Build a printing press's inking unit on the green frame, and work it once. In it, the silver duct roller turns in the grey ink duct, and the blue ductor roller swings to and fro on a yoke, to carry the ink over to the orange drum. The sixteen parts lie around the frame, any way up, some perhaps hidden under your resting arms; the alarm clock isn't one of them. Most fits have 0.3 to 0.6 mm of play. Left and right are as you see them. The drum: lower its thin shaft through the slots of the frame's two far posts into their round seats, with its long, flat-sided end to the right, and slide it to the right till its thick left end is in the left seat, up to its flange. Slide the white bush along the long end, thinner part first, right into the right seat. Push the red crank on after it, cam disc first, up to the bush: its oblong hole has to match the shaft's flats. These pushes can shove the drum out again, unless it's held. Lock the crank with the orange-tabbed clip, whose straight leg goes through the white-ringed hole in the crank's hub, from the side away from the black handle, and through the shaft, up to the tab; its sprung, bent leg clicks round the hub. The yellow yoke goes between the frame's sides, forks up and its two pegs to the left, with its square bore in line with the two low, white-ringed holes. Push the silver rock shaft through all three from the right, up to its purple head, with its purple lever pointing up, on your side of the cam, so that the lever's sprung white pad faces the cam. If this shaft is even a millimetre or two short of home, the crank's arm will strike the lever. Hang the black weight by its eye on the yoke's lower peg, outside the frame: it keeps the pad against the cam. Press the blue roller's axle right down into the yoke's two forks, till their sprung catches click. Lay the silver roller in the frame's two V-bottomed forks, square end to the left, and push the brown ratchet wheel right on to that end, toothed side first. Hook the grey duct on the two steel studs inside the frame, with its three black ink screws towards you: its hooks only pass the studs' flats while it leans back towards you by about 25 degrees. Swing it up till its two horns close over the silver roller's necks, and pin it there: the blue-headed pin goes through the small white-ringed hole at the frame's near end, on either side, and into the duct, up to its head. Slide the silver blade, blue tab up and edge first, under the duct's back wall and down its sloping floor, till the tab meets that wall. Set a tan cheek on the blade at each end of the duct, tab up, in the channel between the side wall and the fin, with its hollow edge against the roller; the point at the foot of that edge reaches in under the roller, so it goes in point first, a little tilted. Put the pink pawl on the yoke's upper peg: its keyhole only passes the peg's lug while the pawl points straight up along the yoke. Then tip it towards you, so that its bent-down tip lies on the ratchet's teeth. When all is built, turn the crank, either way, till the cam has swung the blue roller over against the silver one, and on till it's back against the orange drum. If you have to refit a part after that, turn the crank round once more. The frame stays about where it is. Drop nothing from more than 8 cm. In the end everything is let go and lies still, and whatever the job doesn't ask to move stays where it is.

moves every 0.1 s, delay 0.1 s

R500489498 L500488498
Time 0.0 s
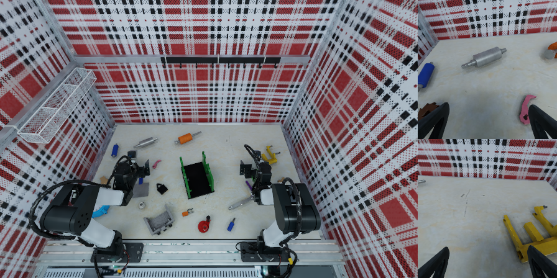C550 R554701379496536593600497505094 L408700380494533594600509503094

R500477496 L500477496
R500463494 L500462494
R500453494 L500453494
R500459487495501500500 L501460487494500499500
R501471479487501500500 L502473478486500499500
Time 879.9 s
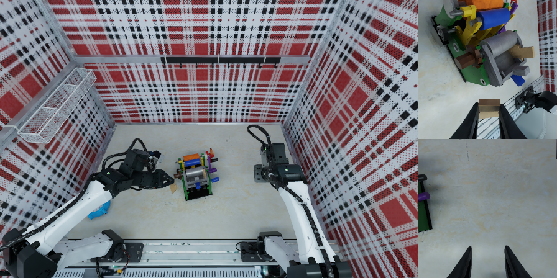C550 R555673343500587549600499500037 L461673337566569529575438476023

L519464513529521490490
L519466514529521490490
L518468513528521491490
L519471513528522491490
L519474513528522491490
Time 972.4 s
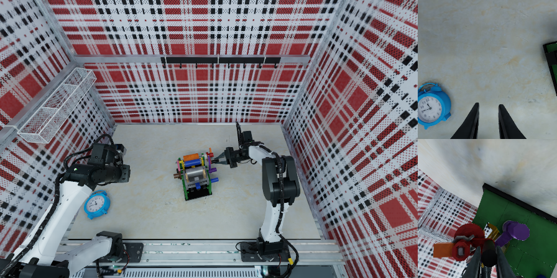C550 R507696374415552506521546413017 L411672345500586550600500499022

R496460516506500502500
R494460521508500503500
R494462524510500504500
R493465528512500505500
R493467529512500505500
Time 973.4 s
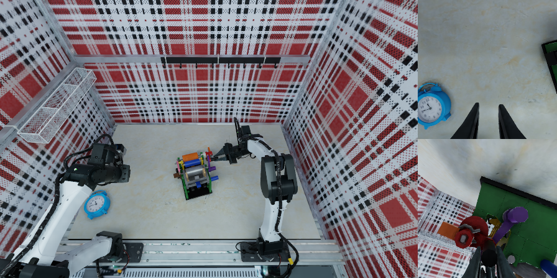C550 R506692376416554502523540411016 L411672345500586550600500499022

R496470525514501506500
R496470525514501506500
R496470524514501506500
R496470524514501506500
R498470520518499508500
R499470515522497510500
R499467516522497510500
R499463516521498509500
R499459517518499507500
R498456518517500506500
R498455520516500506500
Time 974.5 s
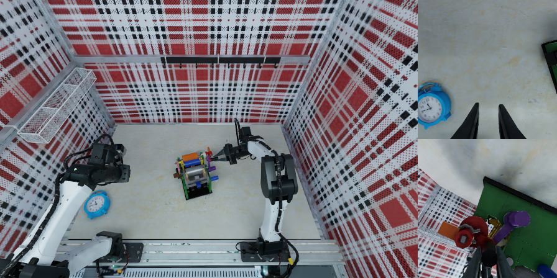C550 R506693376414552503524545414016 L411672345500586550600500499022

R497453522516500505500
R497453525515501505500
R496455527514501504500
R497460526514501504500
R497467526512501503500
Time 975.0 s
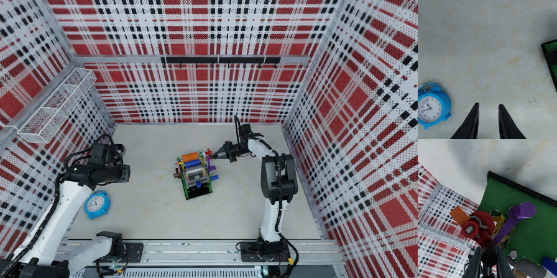C550 R506687378414551504524548416016 L411672345500586550600500499022

R497476525509502502500
R498481521508502502500
R499484518507502502500
R500486515506502501500
R500486515506502501500
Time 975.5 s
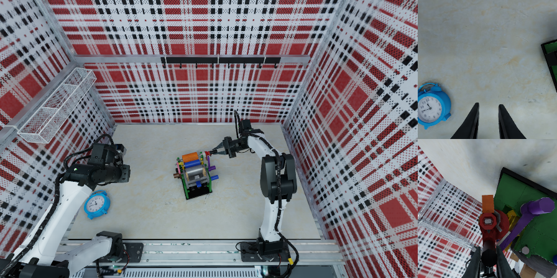C550 R505684381413550505524551417016 L411672345500586550600500499022

R500486515506502501500
R500487515506502501500
R500487514506502501500
R500488513505502501500
R501489511505502501500
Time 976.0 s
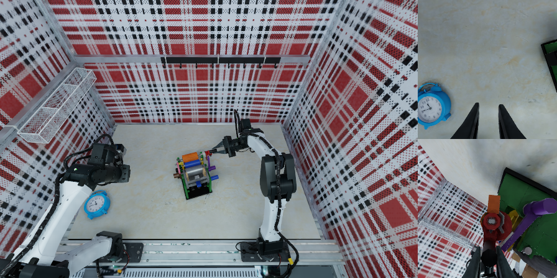C550 R505684382413550505524551418016 L411672345500586550600500499022

R501489511505502501500
R501489511505502501500
R501489511505502501500
R501489511505502501500
R501489511505502501500
R501489511505502501500
R501490510505501501500
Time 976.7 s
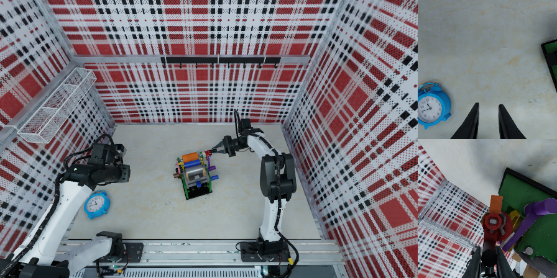C550 R504683383413549506524552418016 L411672345500586550600500499022

R502491507504501501500
R501492504503501501500
R501493502
R501493502
R501493501
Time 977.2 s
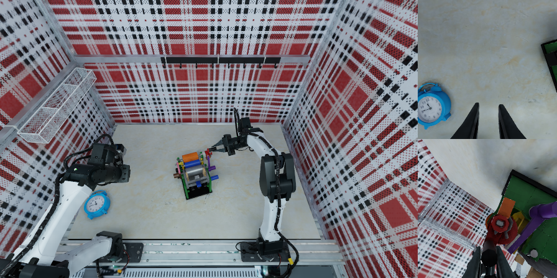C550 R504683384413549508523554419016 L411672345500586550600500499022

R501493500
R501493500
R501493500
R501493500
R501493500
R501493500
R499497504500499500500
R497501508499498500500
R496502511
R496504510
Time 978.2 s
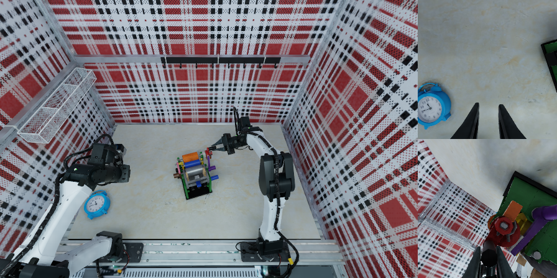C550 R503683387414550508524554419016 L411672345500586550600500499022

R497505507498498500500
R497506507498498500500
R497507507
R497508506498499499500
R498509505
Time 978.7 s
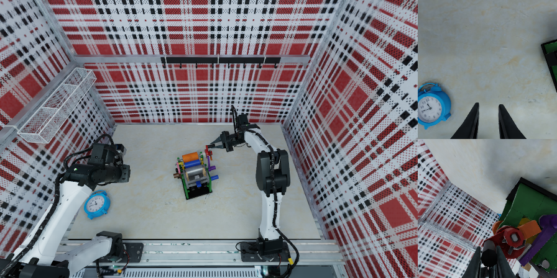C550 R502685391414550507524553418016 L411672345500586550600500499022

R498510505
R499511505
R499513505
R499514505498499499500
R499516506
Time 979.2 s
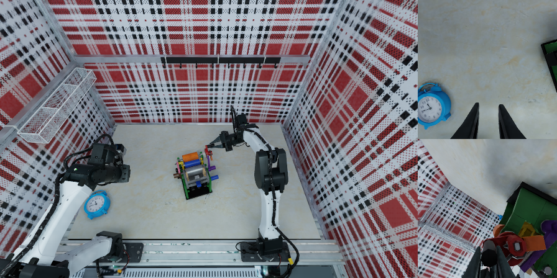C550 R502687393414550506524552418016 L411672345500586550600500499022

R499518505
R499517503
R499517501499499499500
R499519501
R500522500
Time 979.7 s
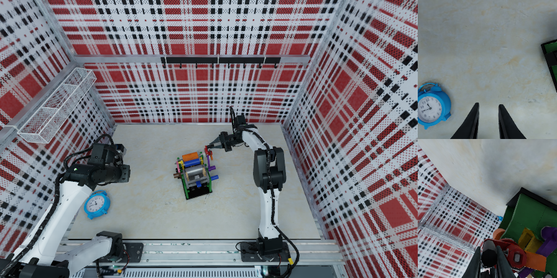C550 R501690394414550505524551417016 L411672345500586550600500499022

R501524499498500499500
R501525497
R501526496
R502526494
R502525492497499500500
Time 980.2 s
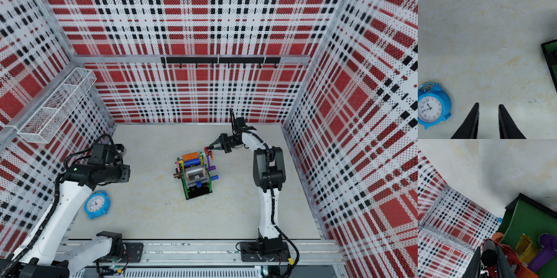C550 R501693394414550506524552418016 L411672345500586550600500499022

R503524489497499500500
R503523487496499499500
R503521485496499499500
R503517484497499499500
R504515483
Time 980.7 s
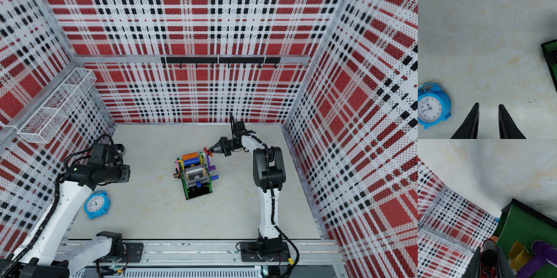C550 R501698392413548505524552418016 L411672345500586550600500499022

R505512483
R505510485
R505509484
R506508482498499498500
R505508481497499498500
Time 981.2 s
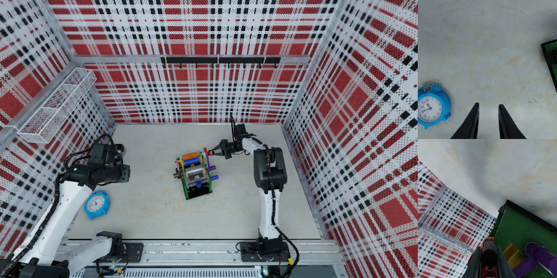C550 R502700389412548506523553418016 L411672345500586550600500499022

R504506483497499498500
R503505486497499498500
R503504487497499498500
R503504487497499498500
R503504487497499498500
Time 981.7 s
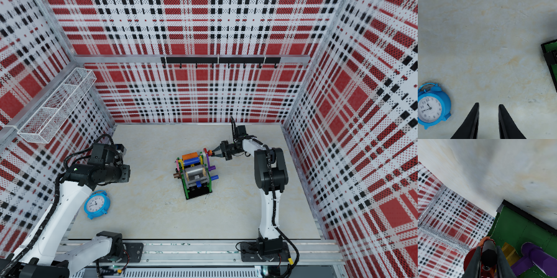C550 R502700388412548506523553419016 L411672345500586550600500499022

R503504487497499498500
R503504487497499498500
R503504487496499498500
R502504489497499498500
R502503490497499498500
R502503490497499498500
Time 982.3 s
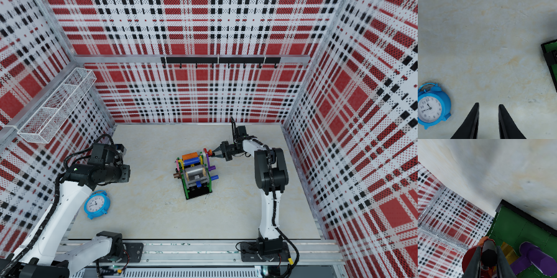C550 R503701388412548506524553419017 L411672345500586550600500499022

R502503490497499498500
R502503490497499498500
R503503490496499498500
R503503491496499498500
R502502493497500499500
R501502495
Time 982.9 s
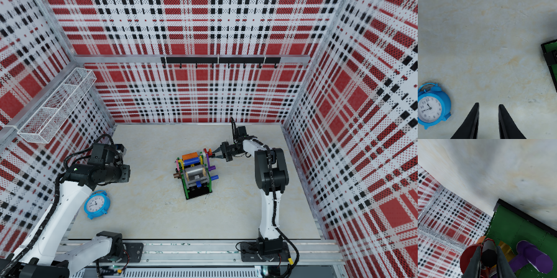C550 R503701386413549505525552418017 L411672345500586550600500499022

R501502496
R501501497
R501501497
R500501497
R500502496
R501501497
R501502497
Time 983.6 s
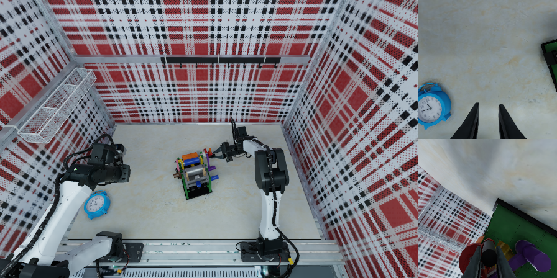C550 R503701386413549505525552418017 L411672345500586550600500499022

R501501498
R501501497
R501501498
R500501499499500500500
R499500500500500500500
R499500500500500500522
R500500501500500500522
R500500501500500500514
hold
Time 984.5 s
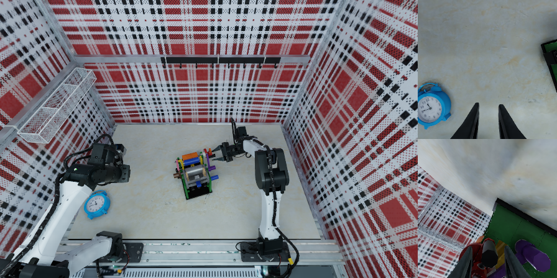C550 R503701386413549505525552418037 L411672345500586550600500499022

hold
hold
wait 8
R509496499
R517492498
R522488497
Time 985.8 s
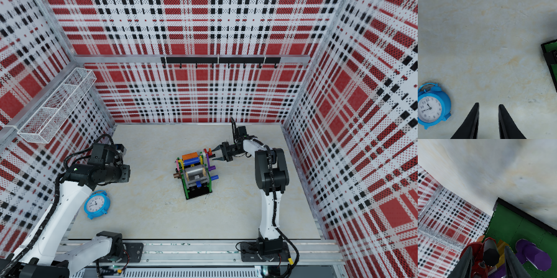C550 R504700386413550504525552418037 L411672345500586550600500499022

R524487497
R520486496
R511489494
R508489493
R507489493
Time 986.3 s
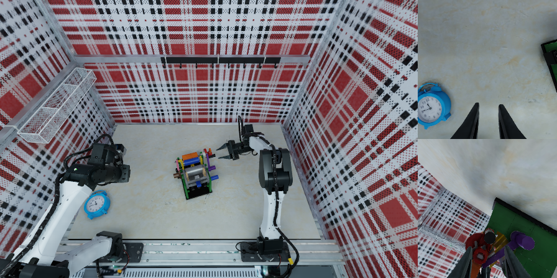C550 R511698386414551505526551418037 L411672345500586550600500499022

R509487495
R508488497
R507487497
R507488496
R507487496
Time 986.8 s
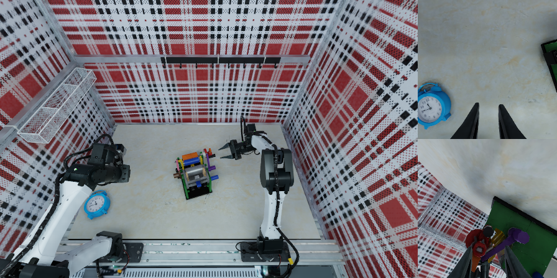C550 R514697386414551505526551418037 L411672345500586550600500499022

R506488497
R504490497
R501491497
R501492497
R500492497
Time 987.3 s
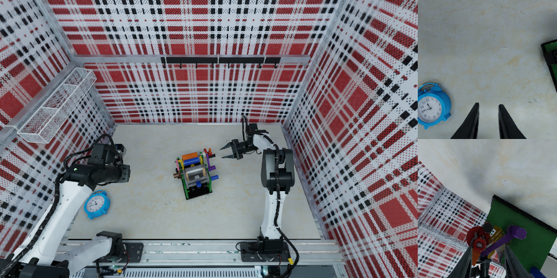C550 R516696386414551504526551418037 L411672345500586550600500499022

R500492498
R500492498
R500492498
R500492498
R501492498
R501493498
R501494499
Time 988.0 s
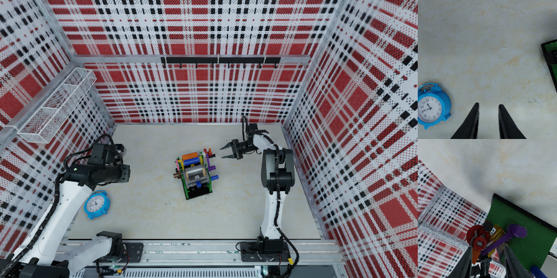C550 R516695386413550504526552418037 L411672345500586550600500499022

R500495499
R500496499
R500496499
R500496499
R500496499
R500496499
R500496499
R500498499
hold
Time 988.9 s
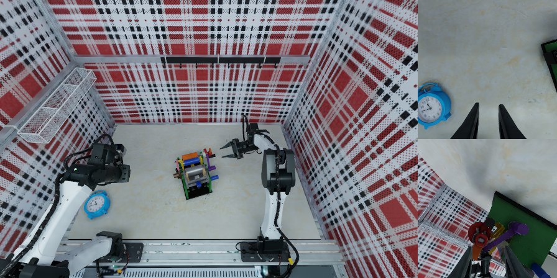C550 R516693386413549505525553419037 L411672345500586550600500499022

hold
hold
hold
hold
hold
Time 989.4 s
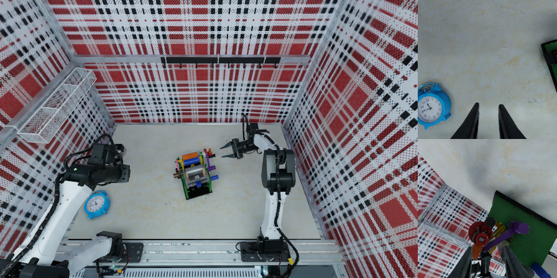C550 R516693385413549505525553419037 L411672345500586550600500499022

hold
hold
hold
hold
hold
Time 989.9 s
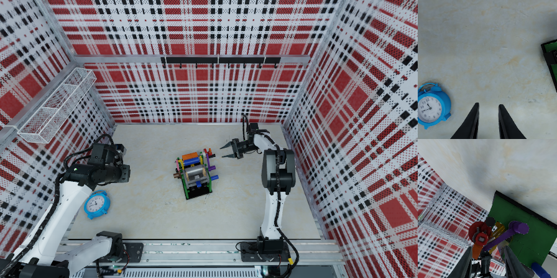C550 R516693385413549505525553419037 L411672345500586550600500499022

hold
hold
hold
hold
hold
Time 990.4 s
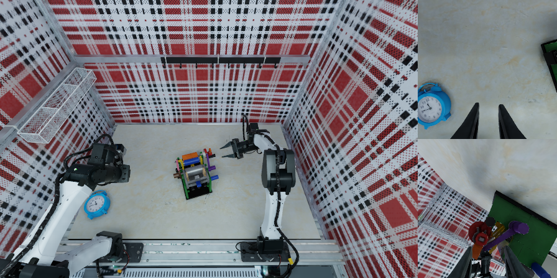C550 R516693385413549505525553419037 L411672345500586550600500499022

done
